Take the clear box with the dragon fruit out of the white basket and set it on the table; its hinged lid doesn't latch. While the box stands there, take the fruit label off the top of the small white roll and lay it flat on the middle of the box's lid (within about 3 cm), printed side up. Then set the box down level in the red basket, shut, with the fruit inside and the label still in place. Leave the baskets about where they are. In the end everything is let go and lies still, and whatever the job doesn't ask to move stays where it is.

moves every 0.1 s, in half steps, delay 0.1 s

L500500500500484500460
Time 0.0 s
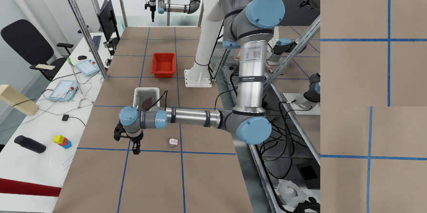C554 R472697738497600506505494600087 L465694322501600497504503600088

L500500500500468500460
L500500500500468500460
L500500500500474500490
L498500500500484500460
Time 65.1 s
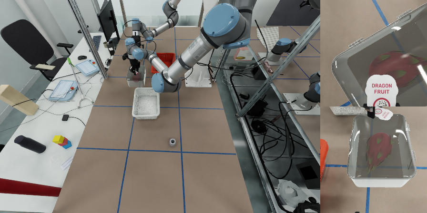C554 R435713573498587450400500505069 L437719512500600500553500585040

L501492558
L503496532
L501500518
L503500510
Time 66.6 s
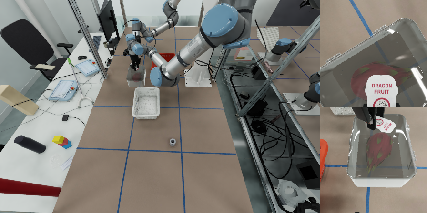C554 R434713573498587450400500505069 L437718522500600500554500584040

L500524496
L500520496
L500518494
L500518496
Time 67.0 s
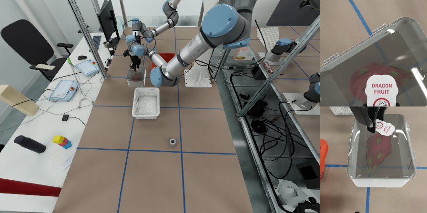C554 R434713573498587450400500505069 L437720522500600500554500584040

L500518496
L500518496
L500516496
L500516496
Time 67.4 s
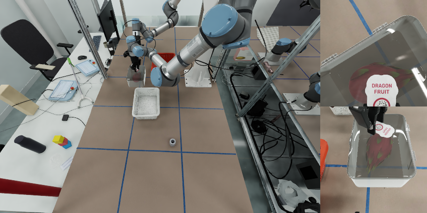C554 R434713573498587450400500505069 L437722522500600500554500584040

L500514496
L500514496
L500514496
L500514496
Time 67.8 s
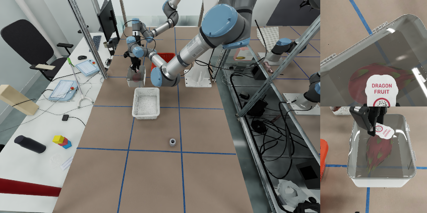C554 R434713573498587450400500505069 L437723522500600500554500584040

L500512496
L500512496
L500510496
L500510494
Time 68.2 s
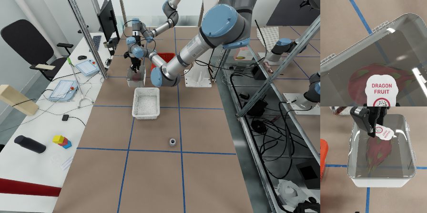C554 R434713573498587450400500505069 L437724522500600500554500584040

L500510494
L500512494
L500512496
L500512496
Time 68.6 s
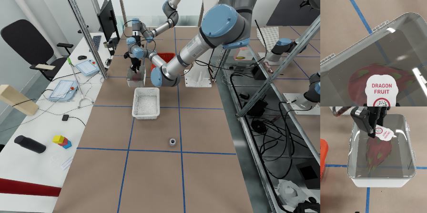C554 R434713573498587450400500505069 L437725522500600500554500584040

L500510496
L500508496
L500506496
L500504496
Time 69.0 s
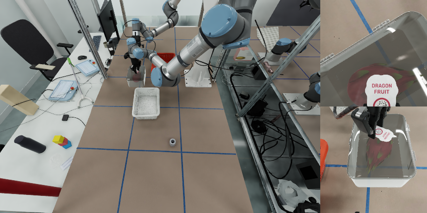C554 R434713573498587450400500505069 L437726522500600500554500584040

L500504496
hold
hold
hold
hold
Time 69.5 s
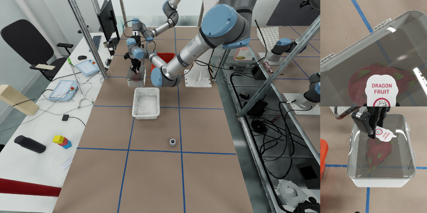C554 R434713573498587450400500505069 L436726521500600500554500584040

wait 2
L500498502500500500517
L500498502500500500517
L500498502500500500517
L500498502500500500517
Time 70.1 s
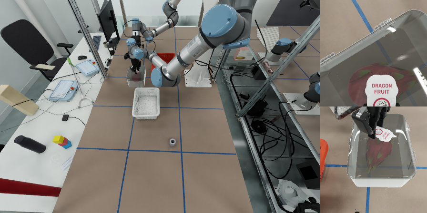C554 R434713573498587450400500505069 L436726521500600500554500584040

L500498502500500500517
hold
hold
hold
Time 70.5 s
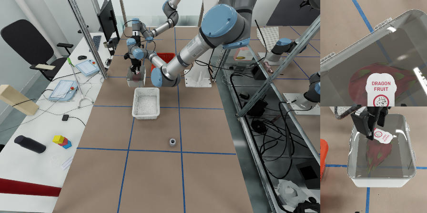C554 R434713573498587450400500505069 L437726521500600500553500584057

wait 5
L500490498
L500478498
L499462490502504500500
L497450482504506502500
L491456469508518503460
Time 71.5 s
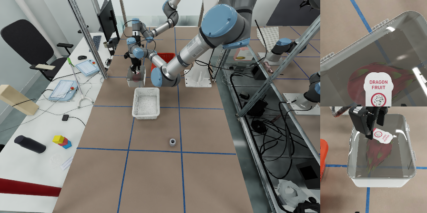C554 R434713573498587450400500505069 L437724522500600500554500584057

L491468459513528507460
L491480463513528507460
L491490461513530507490
L491494459513532507460
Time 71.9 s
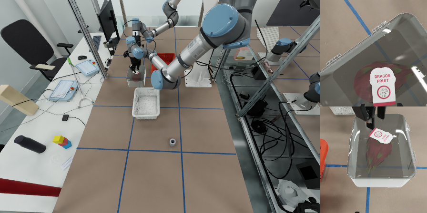C554 R434713573498587450400500505069 L436720518498600504561498579039

L490498455515534507470
L491498459513528507484
L490498457513530507484
L490498457513532507489
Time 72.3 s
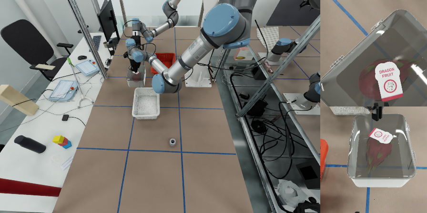C554 R434713573498587450400500505069 L435720514497599510571495570007

L490498453515534509500
L493498458513528507500
L492498456513530507500
L492498456513530507500
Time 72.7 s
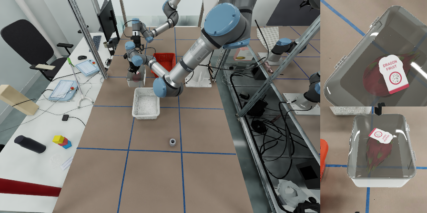C554 R434713573498587450400500505069 L435719509495599516580494560001

L490498453515534507500
L493498458513528507500
L492498456513530507500
L492498456513530507500
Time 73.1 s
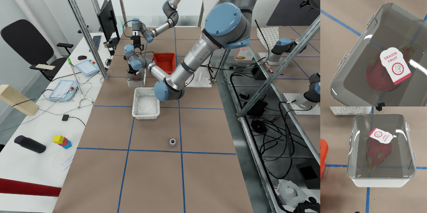C554 R434713573498587450400500505069 L434719505495597522587493549001

L490498453515534509500
L493498458513528507500
L490500457513530507500
L492502456513528507500
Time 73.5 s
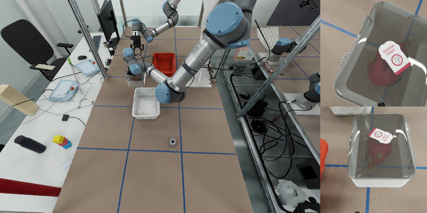C554 R434713573498587450400500505069 L433719500495596528593494537001

L492502456513528507500
L492500456513528507500
L493500464508522505500
L493500466508520505500
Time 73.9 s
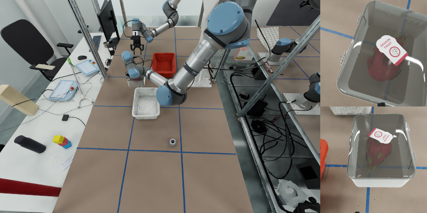C554 R434713573498587450400500505069 L433719496496594534597495525001

L493500468506518503500
L493500468508518503500
L494500470508518503500
L494500470506518503500
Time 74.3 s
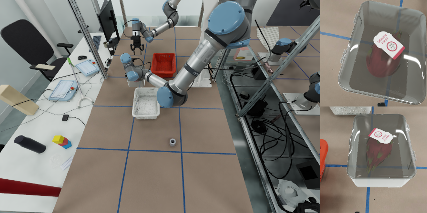C554 R434713573498587450400500505069 L432719493498593537598496517001

L494500472506516503500
L496502476504514504500
L496502476504512504500
L496502478504510504500
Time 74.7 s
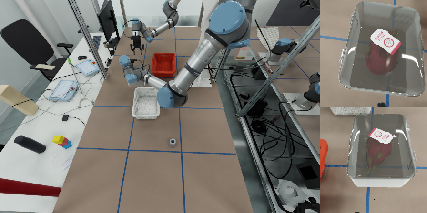C554 R434713573498587450400500505069 L432719490499592540599497510001

L496500480504510504500
L496500480504510502500
L495500482504508502500
L495500482504508502500
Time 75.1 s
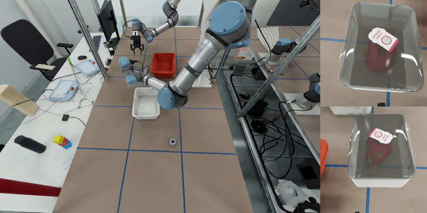C554 R434713573498587450400500505069 L432719489500591542600498505001

L495500482504508502500
L497500484502506502500
L497500484502506502500
L497500486
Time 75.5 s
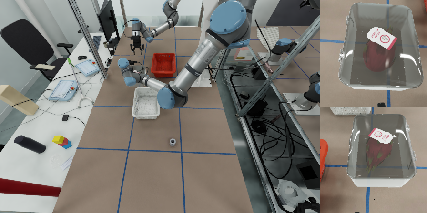C554 R434713573498587450400500505069 L431719488501590543600498502001

L497500486502506502500
L497500484502506502500
L497500484502506502500
L497500484502506502500
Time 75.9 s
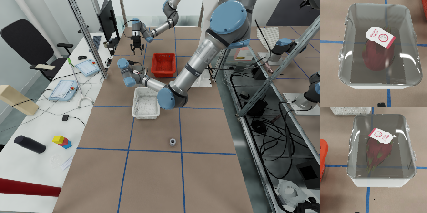C554 R434713573498587450400500505069 L431719487501590544600499499001

L497502484502506502500
L497502484502506502500
L497502486
L497500488
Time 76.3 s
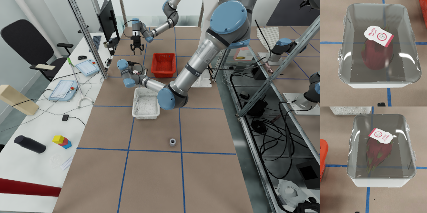C554 R434713573498587450400500505069 L431719486502589545600500497001

L497500490
L497500492
L497500492
L498500494
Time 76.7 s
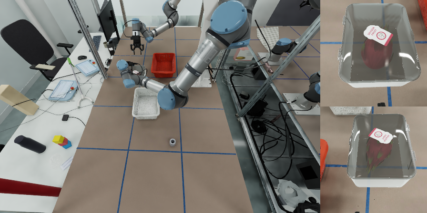C554 R434713573498587450400500505069 L431719485502589545600500496001

hold
hold
hold
hold
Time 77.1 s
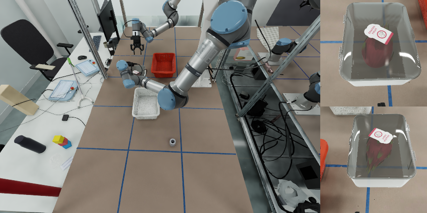C554 R434713573498587450400500505069 L431719484502589545600500496001

hold
R497510492 L502508506
R497520486 L503514510
R496528478502498500500 L503520514
R498530472 L505522518
R500534470 L506524520502498500500
R499536468 L506526520
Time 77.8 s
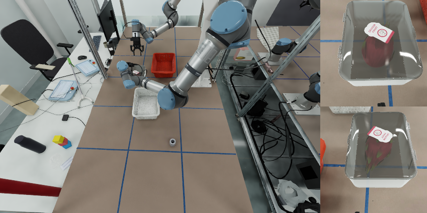C554 R434716572498587451400500505069 L431721485502589545600500496001

R499536466502498500500 L506528520
R499538466 L506528522
R499538464502498500500 L506528522
R500532470 L506524520
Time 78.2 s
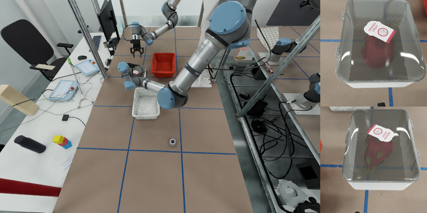C554 R434720569498587452400500504069 L431724486501589545600500497001

R500534470 L506524520
R499534468502498500500 L506524520
R497536468 L506526520500498500500
R497536466504498500500 L506526520
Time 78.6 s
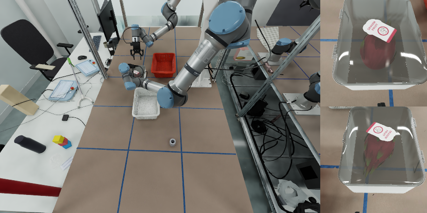C554 R433724566499588452400500503069 L431727488501589546600500497001

R499536466 L506526520
R499534468 L506524520
R500528474 L505520516
R500524476 L505518516
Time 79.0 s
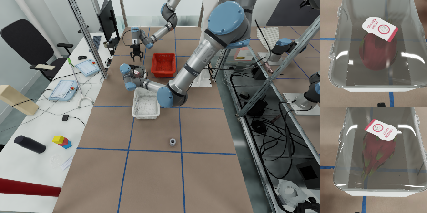C554 R433728562499589453400500503069 L432730489501589545600500498001

R500522478 L505516516
R500522478502498500500 L505516516
R500522478 L503516516
R500520480 L503514514
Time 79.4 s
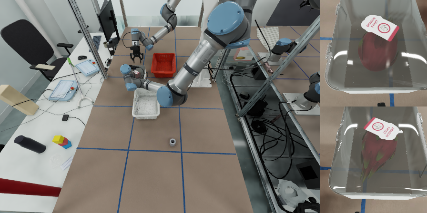C554 R432731560499589454400500503069 L432732491501589545600500498001

R500518480 L503514514
R502516482 L503512514
R503516484 L503510512
R503514484 L503510512
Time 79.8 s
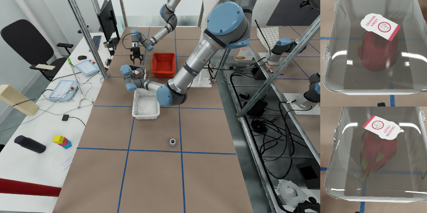C554 R432733559499589455400500502069 L432734491501589545600500498001

R501512486 L503508512
R501510486 L503506512
R501510486 L503506512
R503508486 L503504512
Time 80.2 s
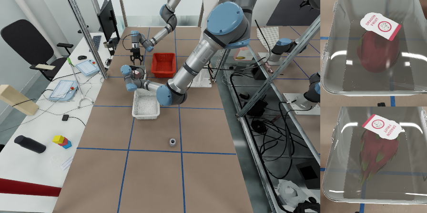C554 R432735558499589455400500502069 L432735492501589545600500498001

R503508486 L503504512
R503506488 L503504512
R503506488 L503504512
R503506488 L503504512
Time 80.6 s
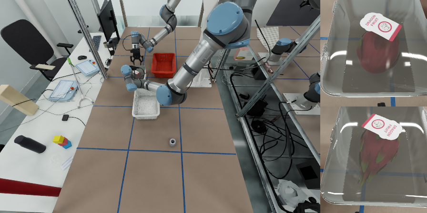C554 R432736557499589455400500502069 L432736493501589545600500498001

R503506488 L503504512
R503506488 L503502512
R501506488 L503502512
R501506490 L503502510
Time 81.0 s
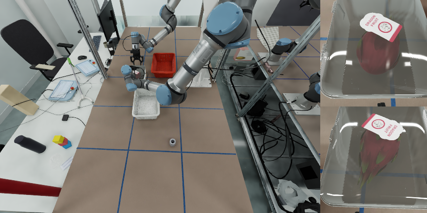C554 R432737556499589455400500502069 L432736493501589545600500498001

R501504490 L503502510
R503502488 L503502510
R503502488 L503500512
R503500488 L503500510
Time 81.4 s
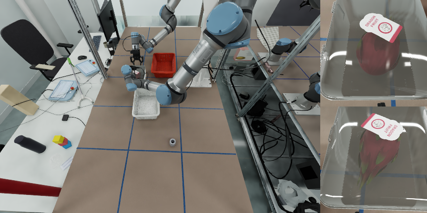C554 R432737556499589455400500502069 L432736494501589545600500498001

R503500490 L503500508
R501500492 L502500504
R501500494
R501500494
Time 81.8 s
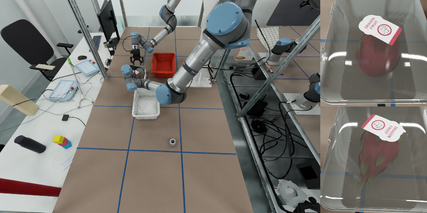C554 R432737555499589455400500502069 L432736495501589546600500498001

R501500494
R502500496
hold
hold
hold
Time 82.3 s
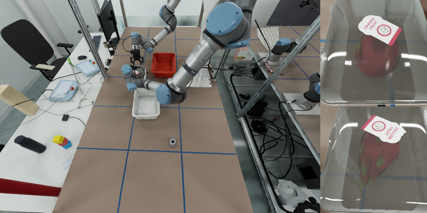C554 R432737554499589455400500502070 L432736495501589545600500498001

R500500498 L500500502
R500500496 L500500504
R500500496 L500500504
R500500496 L500500504
R502500496 L500500504
L500500504
L500500504
L500500504
L500500504
L500500504
L500500504
R500498496 L500500506
R500498494 L501500508
R500498494 L501498508
R500498494 L501498508
R501498494 L502498506
R501496494 L502498506
R502496496 L502498506
R502496496 L502498506
R502496496 L502498506
R502496496 L503498508
R501496494500496502500 L503498508
R501496494 L503498508
R501496494 L503498508
R501498494 L503498508
R501496494 L501498508
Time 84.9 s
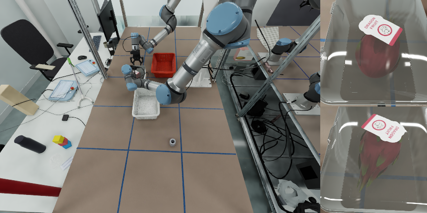C554 R432738554499589455400500502070 L432736495501589545600500499001

R501496494 L501498508
R501496494 L501498508
R501496494 L501498508
R501496494 L501498508
R503496494 L501498508
R503490494 L501492508
R503484492 L503484508
R503470492 L503470508
R503456492 L503456508
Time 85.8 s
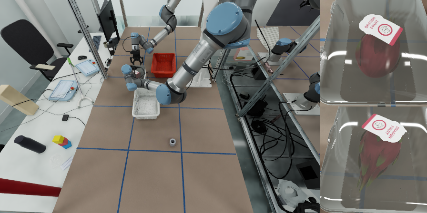C554 R432737554499590455400500501070 L432736495501589545600500499001

R501438494 L501436508
R501424494 L501422508
R501406494 L501404510
R503390494 L501390510
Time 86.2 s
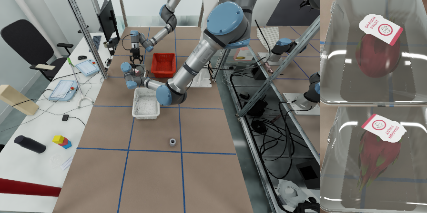C554 R432732554499590455400500501070 L432731495501589545600500499001

R503382494 L503382510
R503378494 L503378508
R505386494 L503386508
R505394494 L503392508
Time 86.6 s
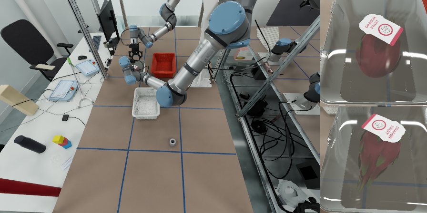C554 R432719554499590456400500502070 L432718495500589545600500499001

R505408494 L503408510
R505422494 L505422510
R505444492 L505444510
R505462492 L505462508
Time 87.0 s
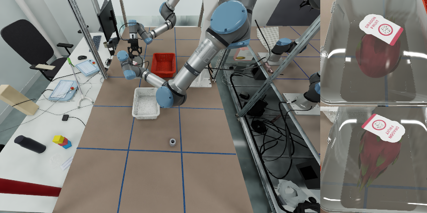C554 R432708554499590456400500502070 L432707495500589545600500499001

R505476492 L505476508
R505484492 L503484508
R503488492 L503488508
R503490492 L503490510
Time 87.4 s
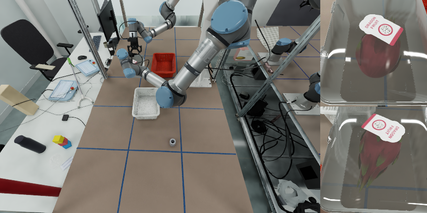C554 R432705554499590456400500502070 L432704495500589545600500499001

R503492492 L503492510
R503492492 L503492510
R514492499 L513492513
R525492506 L522492518
R535492511 L532492523
R533494509 L530496522
R537496511 L534496523
